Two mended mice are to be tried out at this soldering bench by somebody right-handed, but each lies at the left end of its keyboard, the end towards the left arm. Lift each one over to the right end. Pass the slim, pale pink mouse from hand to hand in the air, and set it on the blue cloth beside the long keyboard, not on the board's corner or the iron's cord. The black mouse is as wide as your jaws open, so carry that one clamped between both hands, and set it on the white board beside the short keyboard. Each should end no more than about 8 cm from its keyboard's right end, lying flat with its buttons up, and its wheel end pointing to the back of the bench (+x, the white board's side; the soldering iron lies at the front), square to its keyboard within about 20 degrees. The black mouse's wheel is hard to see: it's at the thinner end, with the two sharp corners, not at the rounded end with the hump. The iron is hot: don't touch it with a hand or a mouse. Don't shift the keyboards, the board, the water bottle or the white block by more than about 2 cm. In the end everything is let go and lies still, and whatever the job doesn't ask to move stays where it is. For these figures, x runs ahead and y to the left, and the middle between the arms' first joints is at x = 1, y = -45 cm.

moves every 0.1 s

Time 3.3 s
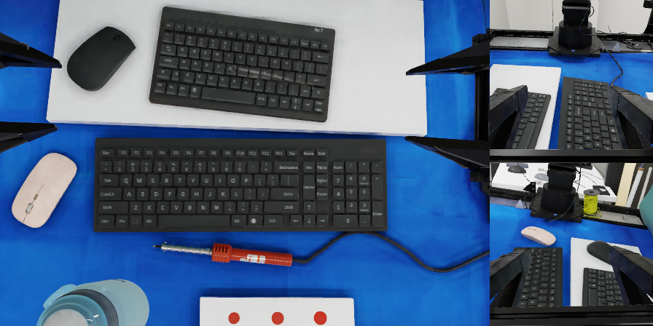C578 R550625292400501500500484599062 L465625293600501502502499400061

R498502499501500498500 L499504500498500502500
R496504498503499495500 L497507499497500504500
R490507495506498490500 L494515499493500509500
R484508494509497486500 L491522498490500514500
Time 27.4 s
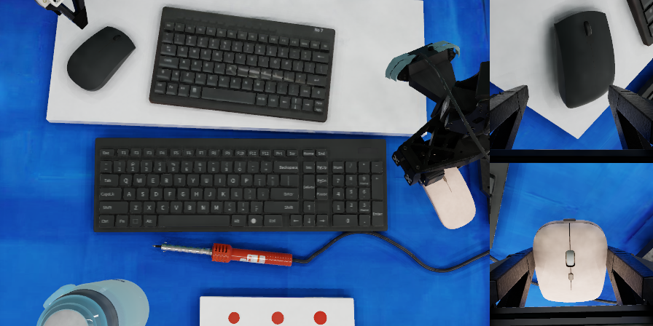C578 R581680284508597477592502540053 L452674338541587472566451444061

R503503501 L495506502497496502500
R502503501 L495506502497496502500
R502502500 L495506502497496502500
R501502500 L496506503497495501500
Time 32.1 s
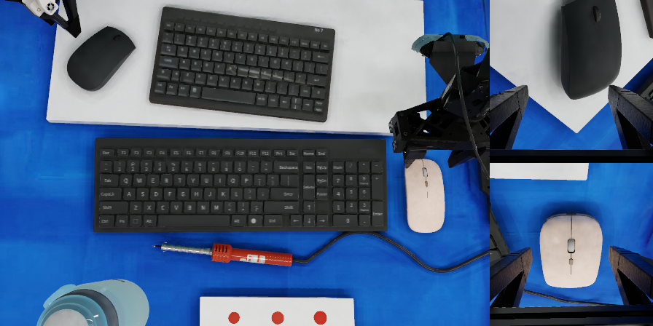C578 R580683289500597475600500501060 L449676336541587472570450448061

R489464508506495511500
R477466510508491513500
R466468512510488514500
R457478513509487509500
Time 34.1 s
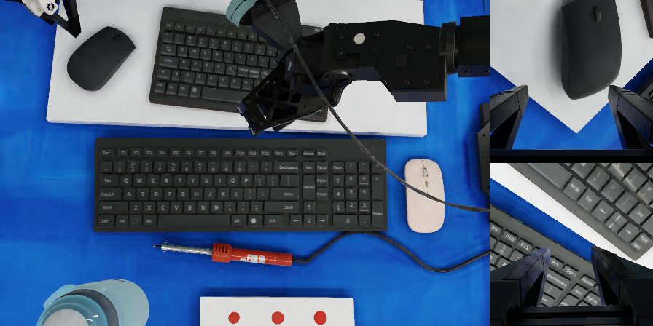C578 R523673305482598508583511554032 L449676336541587472570450448061

R465492509506493505500
R465492509506494505500
R460492511507493506500
R453492512508492507500
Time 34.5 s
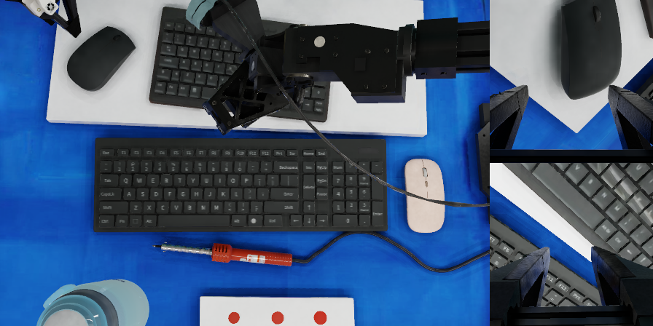C578 R512673308478597513579509561032 L449676336541587472570450448061

R464490509506494506500
R464491509506494506500
R459491510508493507500
R453492512509492508500
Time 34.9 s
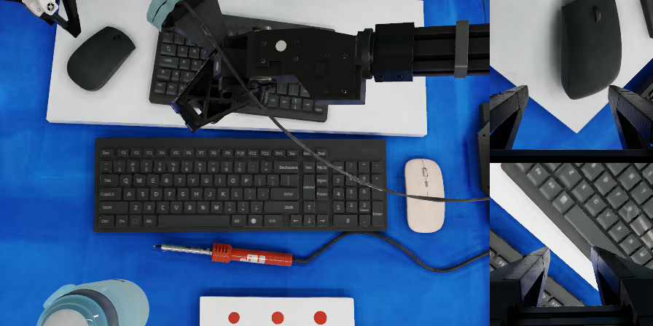C578 R501675311474595518574508567032 L449676336541587472570450448061

R466491508506494506500
R465492509506495506500
R460493511507494507500
R457494511508493507500
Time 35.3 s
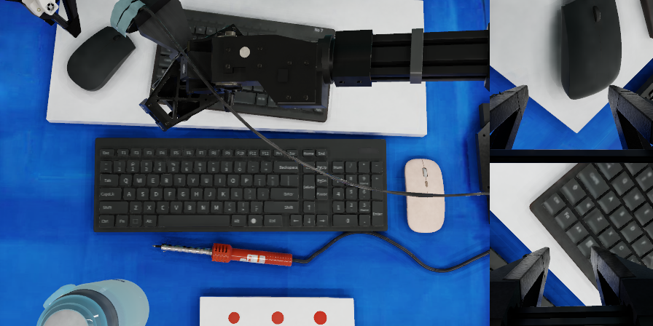C578 R490677314469592523569506572032 L449676336541587472570450448061

R456493510509493508500
R459492510508494508500
R464492509507495507500
R471489507506496506500
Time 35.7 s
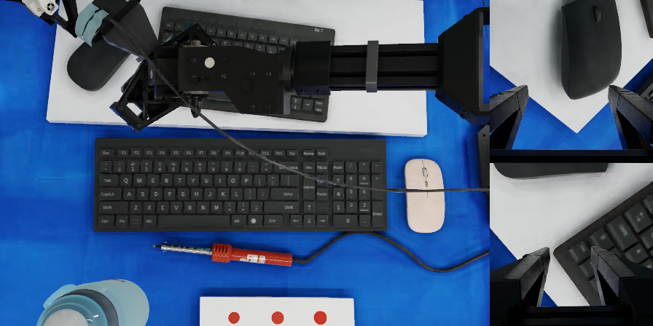C578 R479680316464589527564503576032 L449676336541587472570450448061

R476488506505496506500
R478486505504497506500
R479485505504497506500
R481485505504497505500
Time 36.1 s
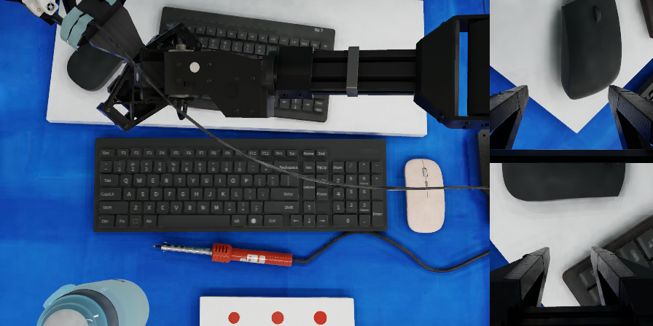C578 R474682318462587529562501578032 L449676336541587472570450448061

R483485505503497505500
R484485504503498505500
R484484504503498505500
R484483504503498506500
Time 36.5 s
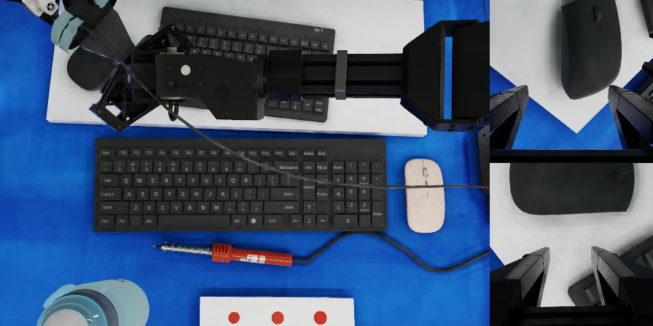C578 R471683318460586531561500580032 L449676336541587472570450448061

R487483503503498505500
R490482503502499505500
R491481502501499504500
R492481503501499504500
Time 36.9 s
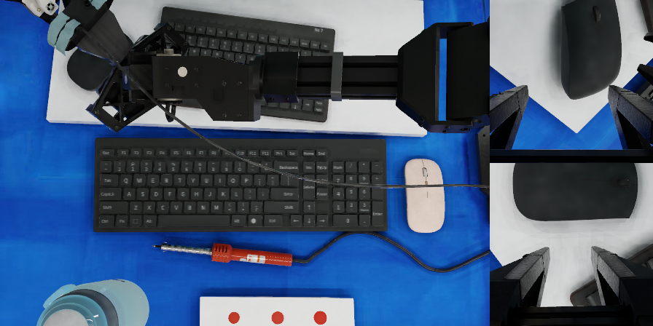C578 R470683319459586531560499580032 L449676336541587472570450448061

R492481502501499504500
R493482502501500504500
R495483503501500504500
R497487502
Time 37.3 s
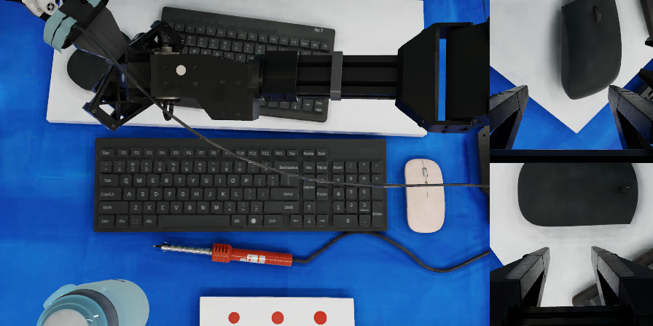C578 R468682319458585532560500580032 L449676336541587472570450448061

R497489501
R498489500
R498490501
R499494501
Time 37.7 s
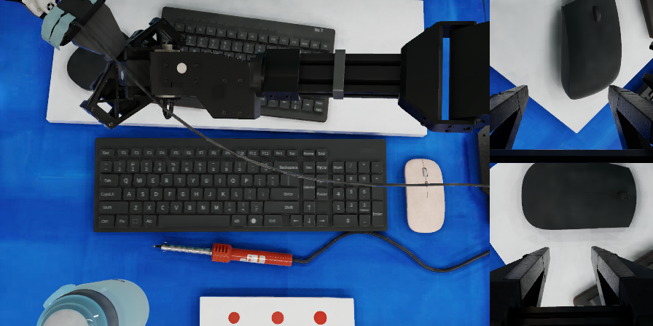C578 R468680319456584532559500580032 L449676336541587472570450448061

R499497500
hold
hold
hold
R500502500 L500502500500501500460
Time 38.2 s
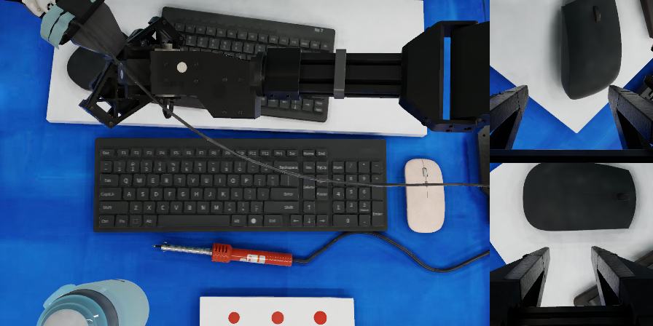C578 R468679319456584532559501580032 L449676336541587472570450448054

R500505501 L500505499500501500460
R500512502 L500511497500501500460
R500519504 L500517495500501500472
R501525505500502498500 L500519494499501500485
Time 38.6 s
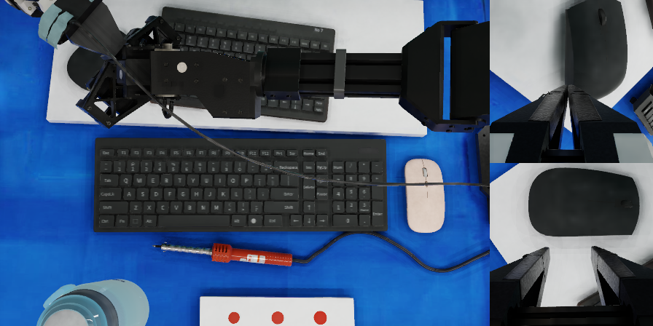C578 R466679319453583532558502581032 L449678335541587472569451447000

R502530504499502497500 L499520493
R503529504499502497500 L499514495
R502527504499502497500 L499512496
R503527506500502497500 L500512495
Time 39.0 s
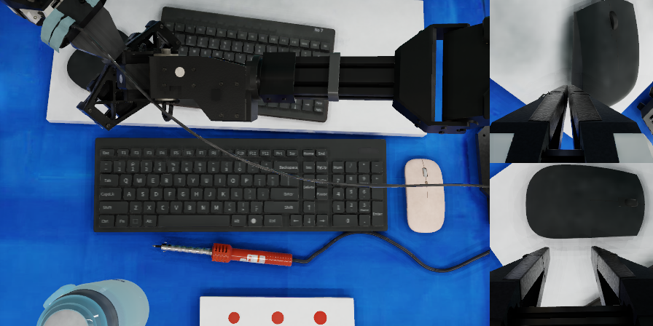C578 R466682319454583532559502580032 L449683334541587472569450448000

R503525506500501497500 L499511495
R503524504499501497500 L499511495
R504526504499501497500 L500511496
R504524506499501497500 L500509497
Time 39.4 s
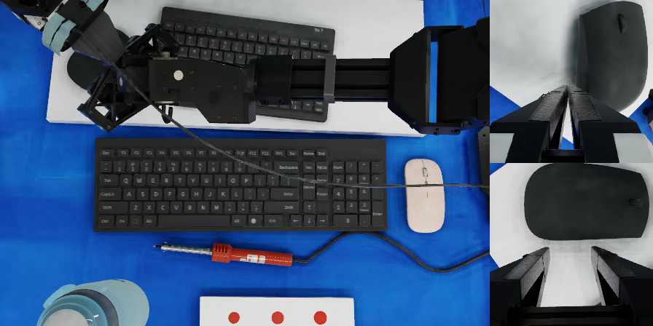C578 R465684319453582532559502581032 L450686334541587472569450448000

R503524505499501497500 L500509496
R503526506499502496500 L501509495
R504524506500502496500 L501507495
R504520505500502497500 L499505495
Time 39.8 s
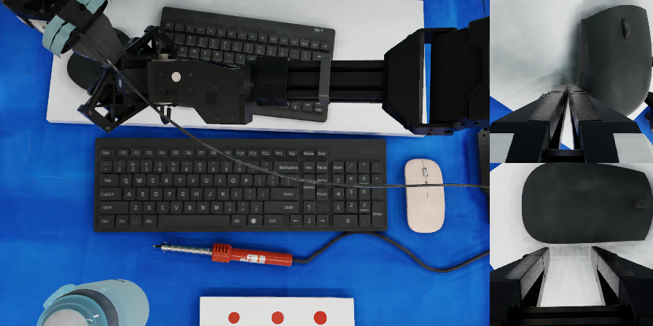C578 R465687320454582532559502580032 L450688334541587472569450448000

R505519505499502497500 L498504496
R505518504499501497500 L498503497
R505518504499501497500 L498503497
R505519504499501497500 L498502497
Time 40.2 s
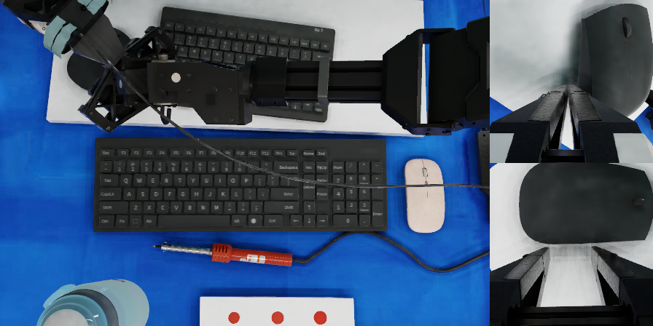C578 R465688320454583532560501580032 L450688333541587472569450448000

R504515504 L499502498
R503509503
R502505501
R503506501
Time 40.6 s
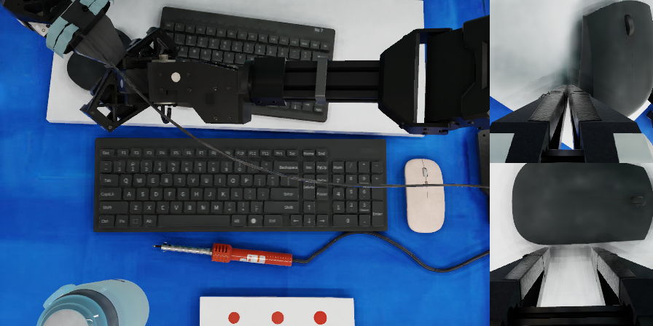C578 R465690321455583532560502580032 L450689333541587471569450448000

R503505502
R502505502
R501503507500501499500 L503499496500502500500
R498499513501501500500 L505499493
R498499515501502501500 L505500493499502500500
R499498516 L504499495
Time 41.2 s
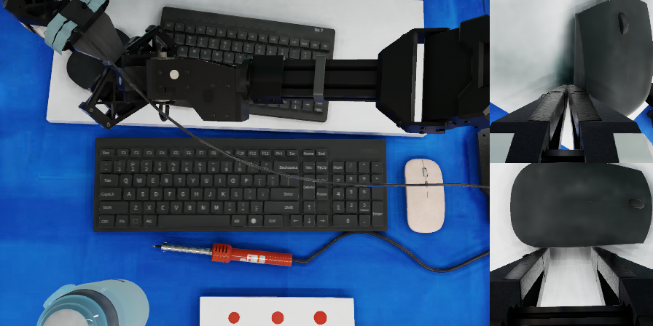C578 R465690321455583532561502580032 L451689332540587471568451446000

R499498516 L505499494
R499498518501502502500 L505499493498501499500
R499489519502502502500 L506498493
R499480521502502502500 L506498492
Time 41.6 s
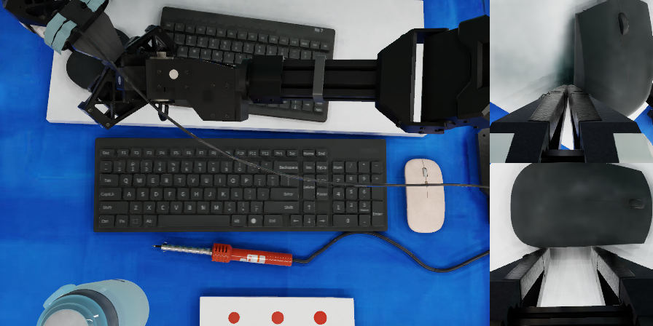C578 R464690321455583532561502580032 L451689332540587471568451446000

R500471524502503502500 L507494491498501499500
R499463526502503503500 L507491490498502499500
R498462526502503505500 L507490490498502499500
R498457528502504506500 L507485489498503499500
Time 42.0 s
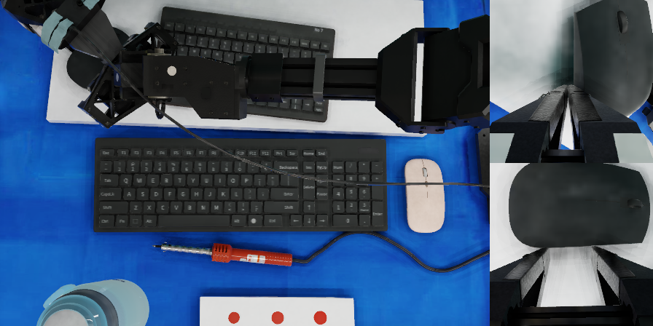C578 R465688321457584532560500580032 L451687331540586470568450447000

R498449530502504506500 L508480489498503499500
R498446531503504506500 L509476491498503499500
R498446531503504507500 L509475492499503498500
R498455532503505507500 L510481493499503498500
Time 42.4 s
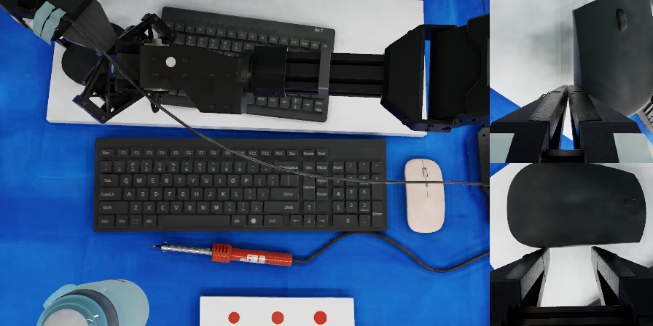C578 R465681321457585532560500580032 L450682330540586469568449447000

R498462532503505506500 L510488493499503498500
R498465532503504507500 L510492493
R497467531503504507500 L509494492
R497467532503504507500 L509494492
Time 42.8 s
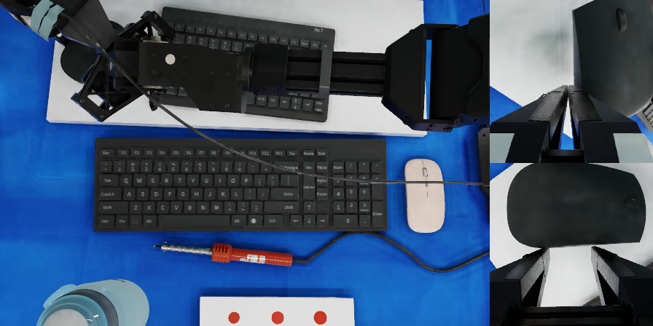C578 R465680321458585532560500580032 L451681330540586469568449447000

R497468532503504507500 L510494493
R498468532503504507500 L509494492
R498468532503504507500 L509494493
R498469532503504507500 L511494493
R499469532503504507500 L512494492
R504471529503504507500 L517493491
R510474528503503507500 L523493491
R520475527503503507500 L535491491500501498500
R527478524503502507500 L543492490
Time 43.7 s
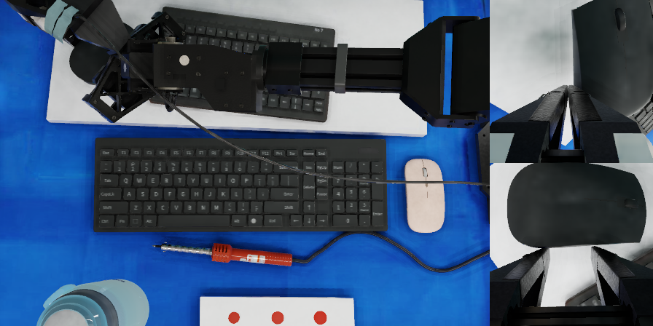C578 R470680321456584532559501580032 L455680330539587469569450447000

R534479522502501506500 L551490488500500497500
R536480520502499506500 L554489488500499497500
R530480520502499506500 L548489488500499497500
R530481518502498506500 L550489487500498496500
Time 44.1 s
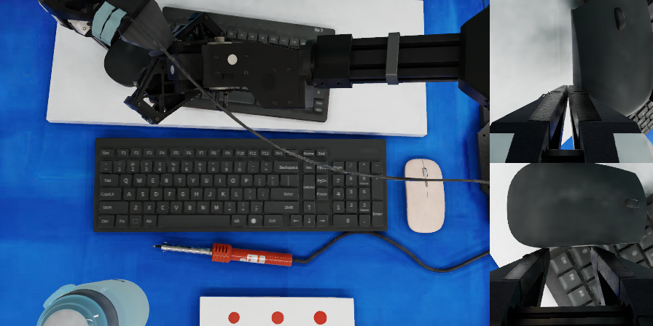C578 R482680321454584530556502583032 L467680329540587471571451449000

R533482515502497506500 L553488486500497496500
R531482514502496505500 L552488485500497496500
R531483511503495505500 L554487484500496496500
R533483510502494506500 L557486484500495495500
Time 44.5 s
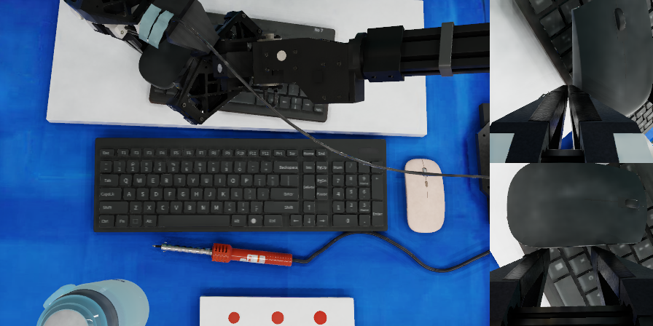C578 R495680321452583527551502586032 L479679328542587474575451455000

R530483508502493506500 L554486484501496495500
R529484507502492506500 L555485483501495495500
R530485504502492506500 L557484483501494495500
R527485503501493506500 L555483482501495495500
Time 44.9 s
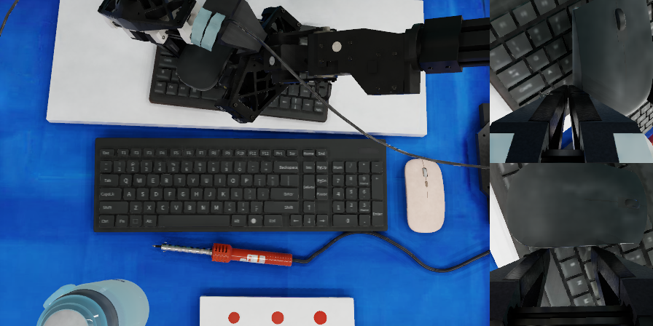C578 R508680321449583523543501590032 L492679327544587479579451463000

R528486502501492506500 L557482482502495494500
R529487501501491506500 L559481481502495494500
R525487501502492506500 L556481482502495493500
R526488500502493507500 L557480481502495493500
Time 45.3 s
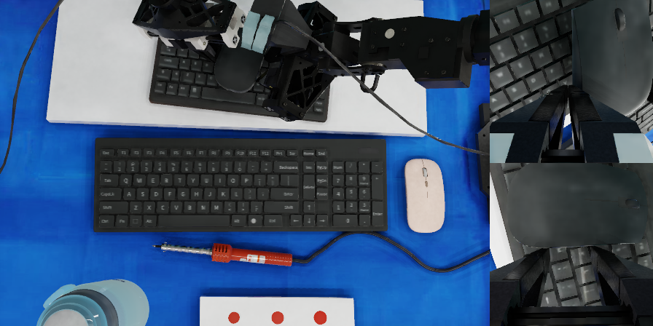C578 R521680322447583518533500594032 L505679326546587484582451471000

R529489500502493506500 L560479481501494493500
R525488500502494506500 L557478481502495492500
R525491500501495505500 L556477482502496492500
R528493499501494505500 L558475481502496492500
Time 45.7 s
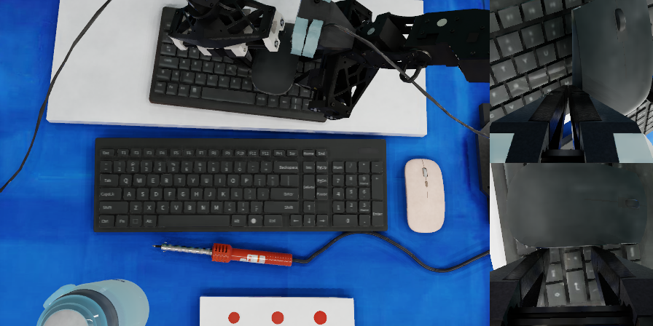C578 R534680322445582514523498597032 L517679325547587488585451479000

R527494499500495504500 L557474482502496492500
R528495498499497504500 L558473482502496492500
R531496497499497503500 L559472480501496491500
R529497495499497502500 L556472479501497491500
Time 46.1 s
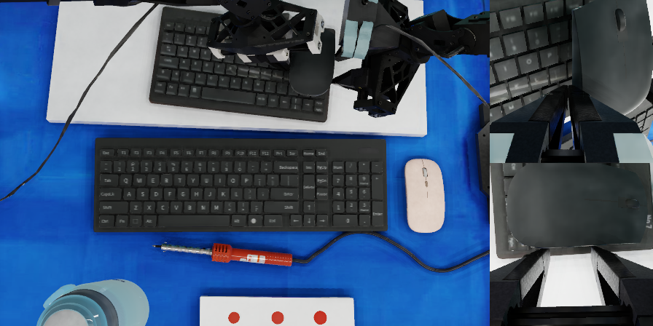C578 R548680323444582511516498599032 L530679324548587492586451485000

R529497495499497502500 L556472480501498491500
R532499495499496501500 L558471479502498491500
R524499495499497502500 L549471480502499492500
R522499495498498501500 L547470479501500492500
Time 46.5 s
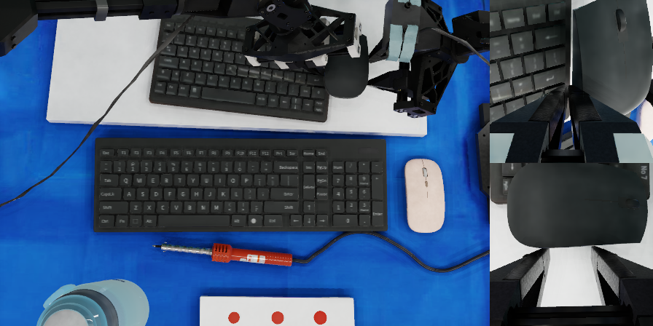C578 R559680322443582508512498599032 L542679323548587495587452489000

R524499495 L547470479501501491500
R522498495 L545470480501501491500
R518498494 L541470479501502491500
R510500495498499501500 L532473480501502492500
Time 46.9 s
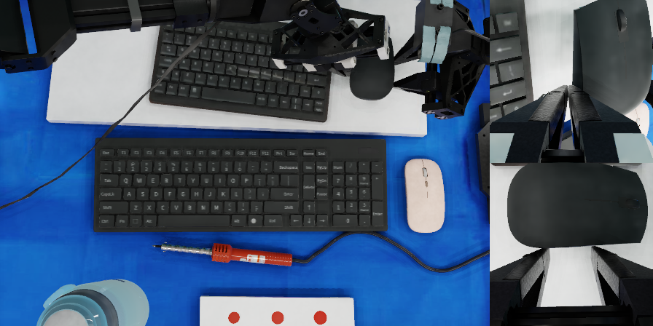C578 R568680322444582508511498599032 L551679323549587495587451490000

R504502495 L527475480501502492500
R498506496 L522479480501502492500
R496509496 L520481481501502491500
R494511497 L519482482501502491500
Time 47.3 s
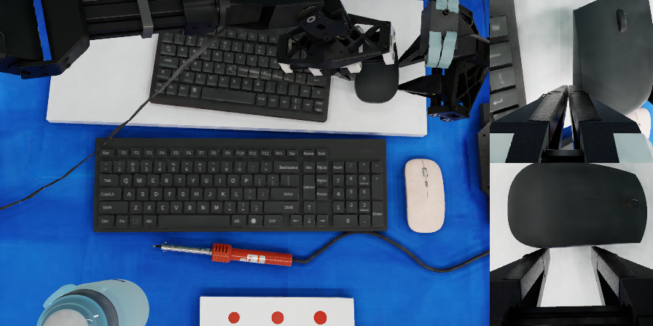C578 R570682322443582508510498599032 L553682322548588495587452490000

R494512496497500501500 L518483483501502491500
R493511496497499501500 L518481483501502490500
R493511495497500501500 L518481482501502490500
R493510495497500502500 L519480482501502491500
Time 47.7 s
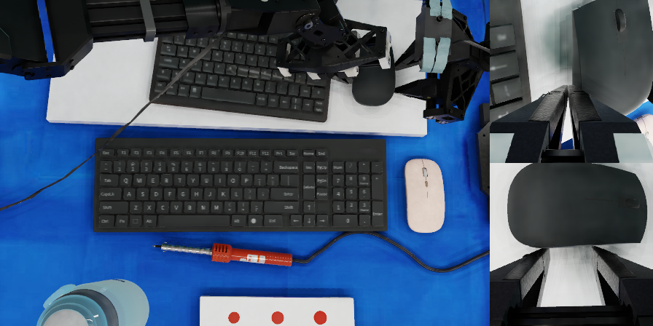C578 R570686322443582508509497600032 L553686322548587496587452490000

R492508495497500502500 L519478481501502491500
R494507494496500501500 L518477484500501491500
R495505494496500501500 L516478485501501492500
R496504493497500500500 L516477486501501492500
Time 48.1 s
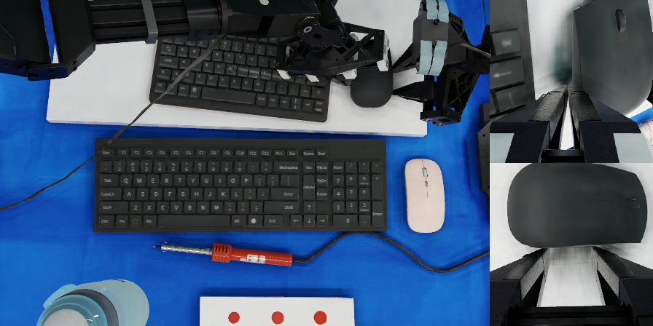C578 R570688322443582507510498600032 L553688322548588495587452490000

R497503493497500500500 L514479487501501493500
R498503493497500500500 L513480489500501493500
R499503492496499500500 L511481490500501494500
R498503492496499500500 L511480490500501494500
